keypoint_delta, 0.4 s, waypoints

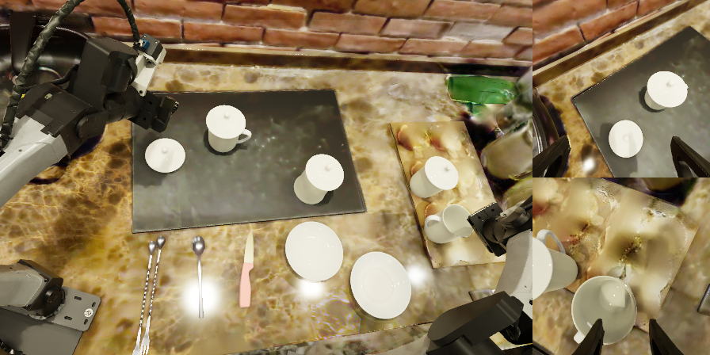R 663 710 247, 37 87 34, 54 10 -84, 43. L -103 606 437, 33 66 67, 90 0 -45, 92. Camera 862, 18 89 41, 98 -20 0

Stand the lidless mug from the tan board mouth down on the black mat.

R503506496501502495495502502 L500500500504499498496499502
